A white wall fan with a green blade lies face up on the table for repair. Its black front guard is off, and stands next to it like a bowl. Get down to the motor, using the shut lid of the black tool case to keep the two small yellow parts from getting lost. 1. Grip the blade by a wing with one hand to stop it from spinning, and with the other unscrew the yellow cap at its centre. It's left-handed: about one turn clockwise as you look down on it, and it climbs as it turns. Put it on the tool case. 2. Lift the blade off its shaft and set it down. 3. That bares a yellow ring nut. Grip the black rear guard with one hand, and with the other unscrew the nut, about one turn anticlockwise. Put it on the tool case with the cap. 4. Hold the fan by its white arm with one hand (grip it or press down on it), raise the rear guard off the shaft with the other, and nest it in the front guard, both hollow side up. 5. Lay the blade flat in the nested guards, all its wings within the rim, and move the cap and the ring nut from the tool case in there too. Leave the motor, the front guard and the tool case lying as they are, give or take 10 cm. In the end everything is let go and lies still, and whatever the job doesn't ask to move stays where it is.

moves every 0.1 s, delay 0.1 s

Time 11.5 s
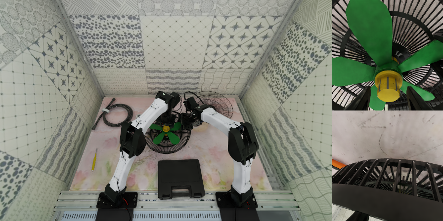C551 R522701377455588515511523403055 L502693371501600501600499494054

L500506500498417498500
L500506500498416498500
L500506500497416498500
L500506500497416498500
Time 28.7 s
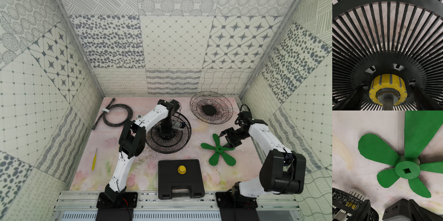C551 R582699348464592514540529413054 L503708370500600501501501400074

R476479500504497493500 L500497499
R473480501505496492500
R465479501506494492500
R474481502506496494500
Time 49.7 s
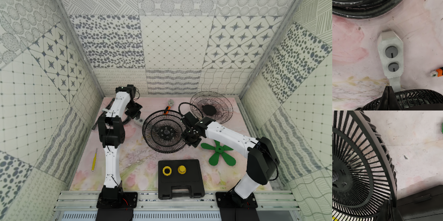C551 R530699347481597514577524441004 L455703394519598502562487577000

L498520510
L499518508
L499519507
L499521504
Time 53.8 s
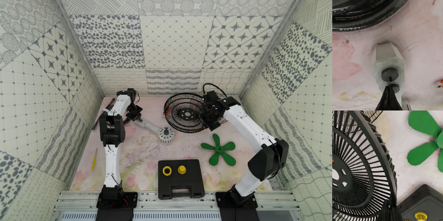C551 R556678361488598517551521417004 L455712397521598503563484576000

R524498524503512501497
R523499526504512501497 L499492498499500501538
R523499529505512501497 L497486497499500501538
R527502535505514501497 L496479495499500501525
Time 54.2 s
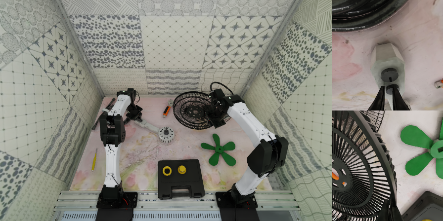C551 R565680367491598517539519410004 L455712397521598502563485576037

R522500530505512501497 L496478494
R522502530505512500497 L492471490501499501540
R522503531505512500497 L488465487502499501540
R525505535506513500497 L485459484502499501537
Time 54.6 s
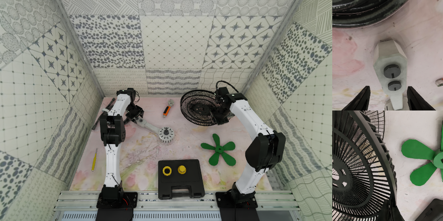C551 R573684374493598518527519405004 L454711395521598498563488577076

R522504531506512500497 L487455485504500501516
R521502528506511499497 L487451484505500501509
R516499526506509499497 L488453482505500501500
R515497526506508499497 L488457482505500501500
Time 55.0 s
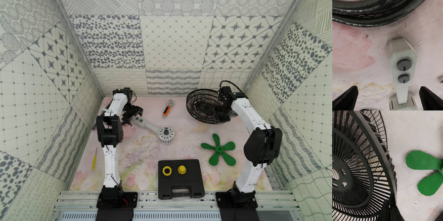C551 R580688381495598518515519403004 L450706391521598498562488577091

R513498524506507499497 L489461483504500501500
R513498520505507499497 L491464486505500501500
R512497517505506499497 L493466488505500501500
R510496516505505499497 L494467488505500501500
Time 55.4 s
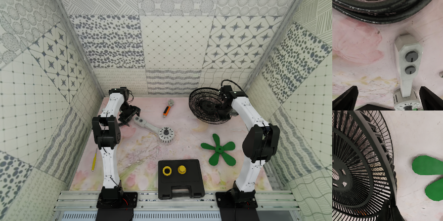C551 R583690385496598519510519402004 L447702388521598497562488577091

R509495516505504499497 L493467490505500501500
R509495517505504499497 L493466490505500501500
R510496517505504499497 L493467490505500501500
R508495514504504498497 L495468490505500501500
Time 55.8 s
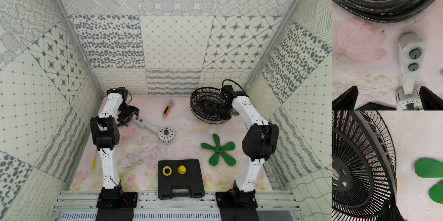C551 R585691387497598520507520402004 L446701386521598498562488577091

R506494512504503498497 L497470491505500501500
R504493510504502498497 L498471493505500501500
R504493508504501499497 L498473494505500501500
R504494507504501499497 L498473495505500501500
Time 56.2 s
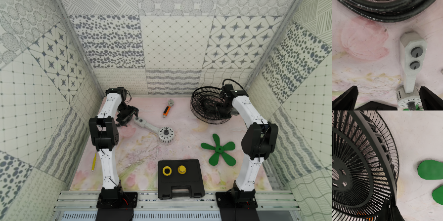C551 R585691388497598520505520402004 L445700385521598498563488577091

R504493507504501499497 L498473495505500501500
R503494507504501499497 L498475496504500501500
R502494506503501499497 L498481497503500500500
R502495505 L499490499
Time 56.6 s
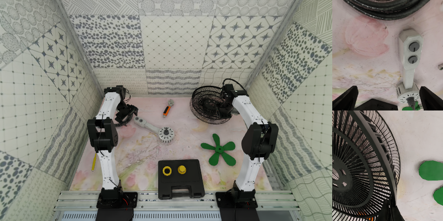C551 R586690389498598522505522403004 L445694384521598500563486576091

R501497502 L499496502
L500498503
L501498503
R500502499 L501500502
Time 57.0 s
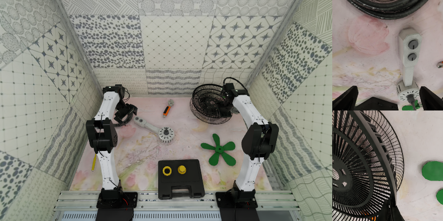C551 R586689390498597524504524403004 L445693384521598501563486576091

R500502499 L501501502
L501501501
hold
L500502500
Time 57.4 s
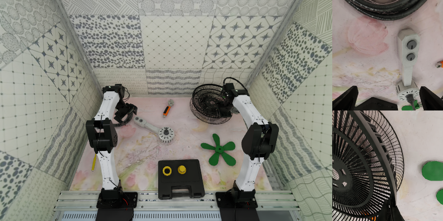C551 R586689390498597524504524403004 L445692384521598502563485576091

L500502501
L500502500
L500502500
L500502500
L500502500
L500502500
L500502500
L500502500
L500502500
R500505499 L500502500
R500508500 L500502500
R500516500 L500502500
R500521502 L500502500
R501525503 L500502500
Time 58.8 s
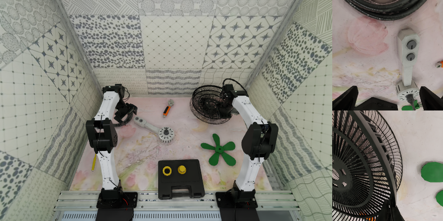C551 R586693389499598522504522403004 L445692384521598502563485576091

R500525505 L500502500
R500523506 L500502500
R500521506503500500497 L500502500
R500517506503500500497 L500502500
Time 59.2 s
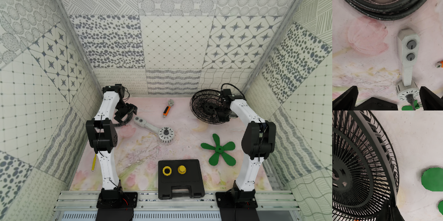C551 R587701389499598521504521402004 L445692384521598502563485576091

R499513506503500500497
R499507506503499500497
R499503505
R500501504
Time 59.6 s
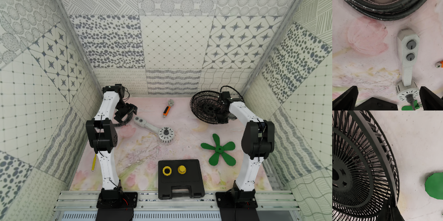C551 R587704390499597523504523403004 L445692384521598502563485576091

R500501502 L500502500
hold
hold
R500501500500500500521
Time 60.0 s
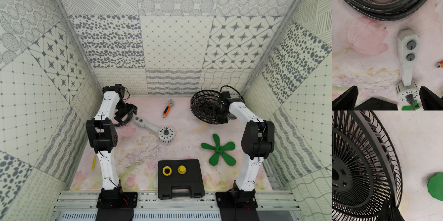C551 R587705390499597523504523403004 L445693384521598502563485576091

R500500500500500500521
R500500499500500500516
R500501496
R500501494
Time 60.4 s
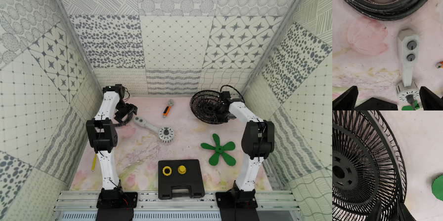C551 R587704392498597526504526404023 L445693384521598501563486576091

R500502494
R500498493
R500494492
R500485490
R500476490499499500500
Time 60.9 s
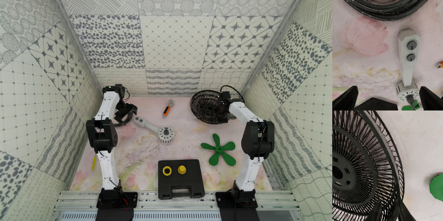C551 R587705390499597523504523403023 L445693384521598501563486576091

R500467487501495499508
R500460487503492498508
R500462484505486497510
R500470481506482497506
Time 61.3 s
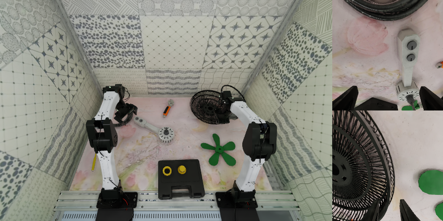C551 R587700387499598522508522403031 L445693384521598501563486576091

R500481477505477496508
R500490475504475495505
R498492479505473495508
R497491482507472495506
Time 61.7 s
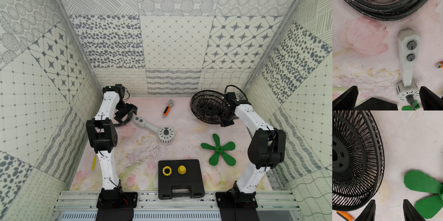C551 R588696377499597523531522408042 L445693384521598501563486576091

R496489483508471496509
R497488483509471496506
R497489484509471496508
R496490484509471495505
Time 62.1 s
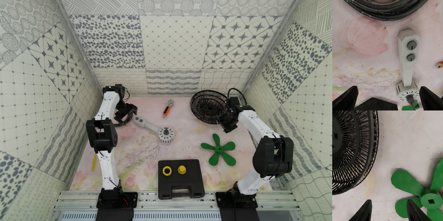C551 R588695370497596526555523420052 L445693384521598501563486576091

R496491485509471495508
R495492485509471495506
R496495485510471494509
R496497486510471494506
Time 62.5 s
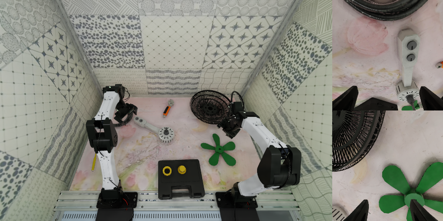C551 R588695362496595530576523439062 L445693384521598501563486576091

R496500487510471494508
R496501489510471494505
R495502489510471494505
R495502489511471494500
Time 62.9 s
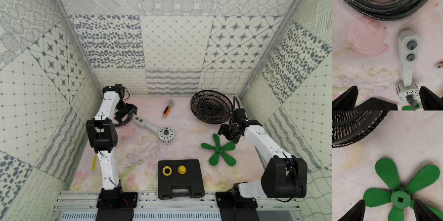C551 R589699355494595532590519461069 L445693384521598501563486576091

R495501489511471494500
R495502490512471493500
R495502490512471493500
R495503490512471493500
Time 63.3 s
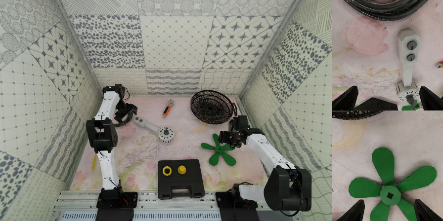C551 R589702349493593536598512487071 L445693384521598501563486576091

R495502490511472493500
R495502491511474494500
R494500494510479496500
R494500496509482497500
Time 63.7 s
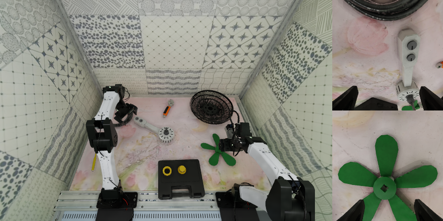C551 R590705343491592539599505510071 L445693384521598501563486576091

R494498498508485498500
R494498498507488499500
R494498498507489499500
R494499498507490500500
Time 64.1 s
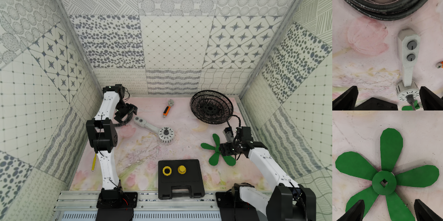C551 R590706341491591541598500522071 L445693384521598501563486576091

R494499498506491500500
R495498498506491501500
R494496501505493501500
R494495503505495502500
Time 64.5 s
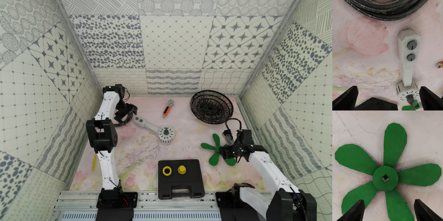C551 R590708338490590542596497528071 L445693384521598501563486576091

R493495505504496502500
R494495505504497503500
R494495505504497503500
R494495504504498503500
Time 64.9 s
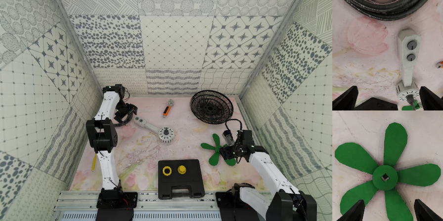C551 R590707339490590543595497530071 L445693384521598501563486576091

R494496504504498503500
R496497503503499502500
R498499502
hold
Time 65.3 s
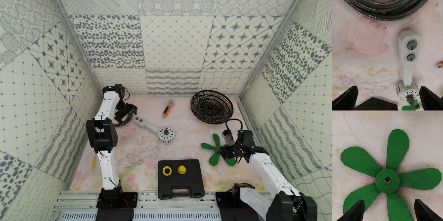C551 R589706340487588545595498531071 L445693384521598501563486576091

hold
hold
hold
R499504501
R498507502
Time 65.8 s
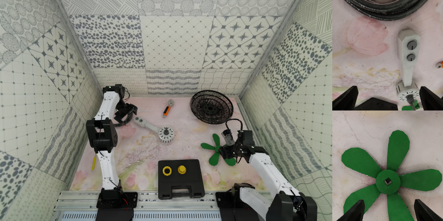C551 R589707340487588546595498531071 L445693384521598501563486576091

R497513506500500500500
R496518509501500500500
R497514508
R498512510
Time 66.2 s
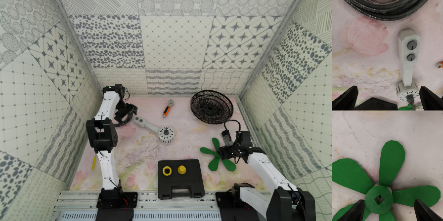C551 R588711340486588545595499532071 L445693384521598501563486576091

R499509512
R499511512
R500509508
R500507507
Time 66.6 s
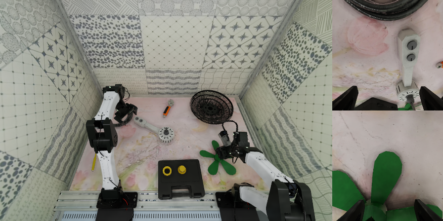C551 R587714343485588546595499533071 L445693384521598501563486576091

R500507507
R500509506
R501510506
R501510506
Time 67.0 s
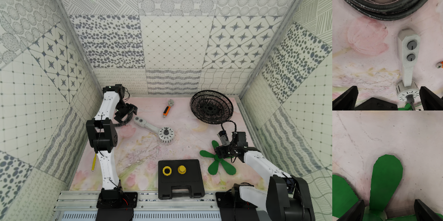C551 R586716344485587547595499533071 L445693384521598501563486576091

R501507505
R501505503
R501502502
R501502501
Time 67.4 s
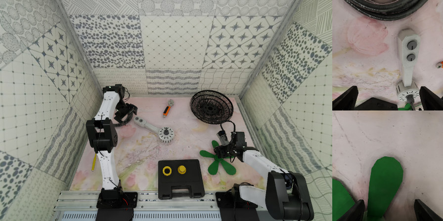C551 R586717346485587547595499532071 L445693384521598501563486576092

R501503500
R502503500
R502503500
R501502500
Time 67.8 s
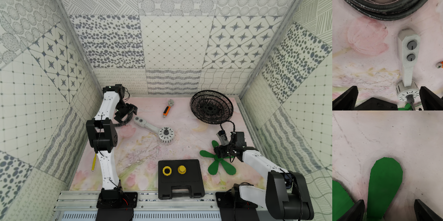C551 R586718346486587547595498532071 L445693384521598501563486576092

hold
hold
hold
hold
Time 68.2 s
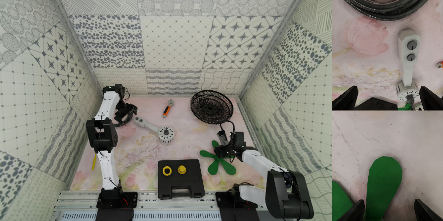C551 R586718346487587547595498531071 L445693384521598501563486576092

R501496499
R501492497
R501485492
R501478487
R499479479500499500500
R496483473
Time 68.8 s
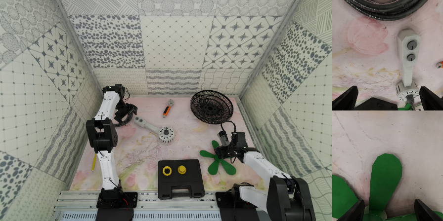C551 R586714343487587548595497531071 L445693384521598501563486576092

R494491468498498500500
R492500466496498500500
R494507468495499500500
R496512476494500500500
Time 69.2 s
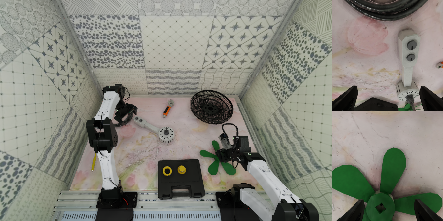C551 R584711335485586550594497534071 L445693384521598501563486576092

R497514484496500500500
R498512489497500500500
R499510495
R499506502
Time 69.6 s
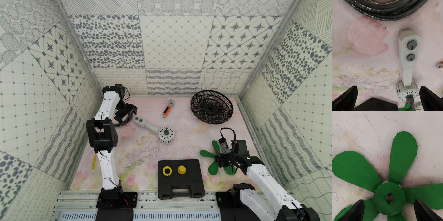C551 R583715331485588545594499534071 L445693384521598501563486576092

R499506505
R499507505
R499507505
R499505505
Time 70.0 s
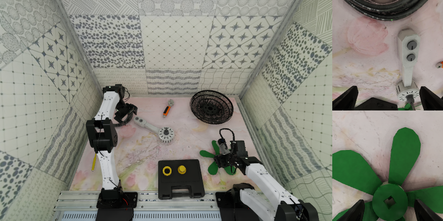C551 R582718332485588545594499534071 L445693384521598501563486576092

R499502504
R499500503
R500499502
hold
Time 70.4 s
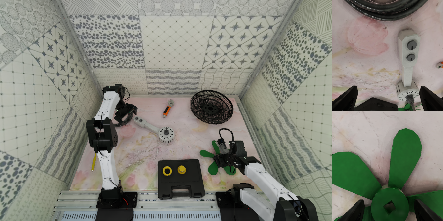C551 R582718333485587546594498534071 L445693384521598501563486576092

hold
hold
R500500499500500500468
R500499500500500500468
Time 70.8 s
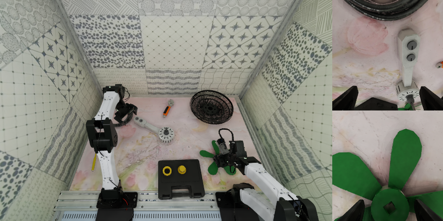C551 R582718333485587546594498534057 L445693384521598501563486576092

R500499500500500500481
R500499500500500500490
R500499500500500500490
R500499500500500500490
R500493501
R500487502500501500490
R501471506500503500490
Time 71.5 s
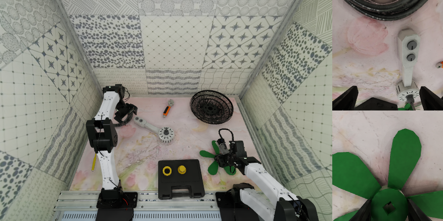C551 R582718332485588546594498534049 L445693384521598501563486576092

R500456511501504500490
R500441519502505500490
R500437521501506501490
R502446527499507500490
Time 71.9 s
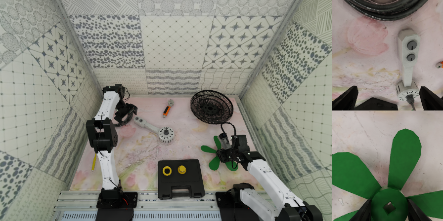C551 R582702338487586549595498530049 L445693384521598501563486576092

R502457532497507500490
R503474537496507500490
R503483540498506500490
R503488541499506500490
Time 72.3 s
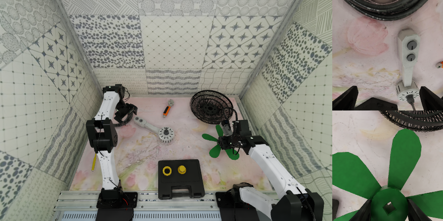C551 R583692349490588547597499524049 L445693384521598501563486576092

R503489545501506500490
R503487550503505500490
R504487553505505500490
R505488555505506500490
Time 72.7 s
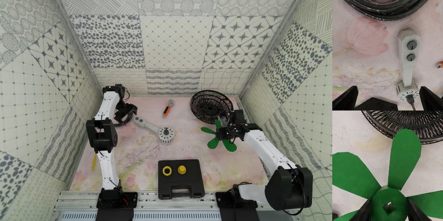C551 R583692361492590544598499520049 L445693384521598501563486576092

R505489556505506500490
R504489557505506500490
R504490556506506500490
R505490555505506500490
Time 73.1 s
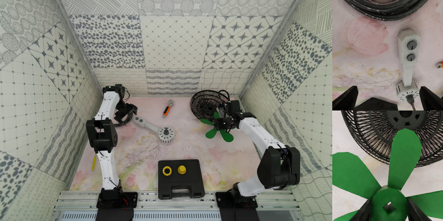C551 R584692377494589545599499515049 L445693384521598501563486576092

R505491555505506500490
R506491555504506500490
R506493553503506500490
R506495550502506500490
